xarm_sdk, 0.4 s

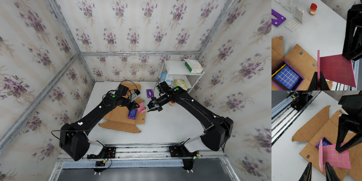R 233 -36 231, -14 72 -67, 85 43 28, 25. L 270 32 212, 9 -75 -65, -83 -42 37, 3. Camera -56 59 788, 64 -1 -77, -2 -100 1
right.set_servo_cartesian([233.3, -35.9, 230.8, 157.1, -43.0, 133.0])
right.set_gripper_position(228)
left.set_servo_cartesian([269.9, 32.3, 211.8, 150.4, -41.6, -42.4])
left.set_gripper_position(28)

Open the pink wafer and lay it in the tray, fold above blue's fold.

right.set_servo_cartesian([232.0, -25.8, 222.3, 156.3, -42.1, 132.7])
right.set_gripper_position(234)
left.set_servo_cartesian([263.0, 33.7, 212.5, 149.4, -41.4, -42.7])
left.set_gripper_position(0)
